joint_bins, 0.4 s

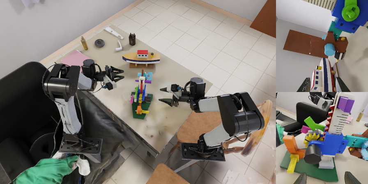R joints 12 88 23 36 -64 -38, 257 -98 119, 18 96 -21, 97 -14 19, 55. L joints -3 113 45 54 74 87, 376 125 128, 21 -98 -7, -31 0 -95, 37. Camera -189 0 857, 53 3 -85, 5 -100 -1

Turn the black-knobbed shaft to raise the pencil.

138 131 125 139 138 128 155 128 128 128 129 129 129 104
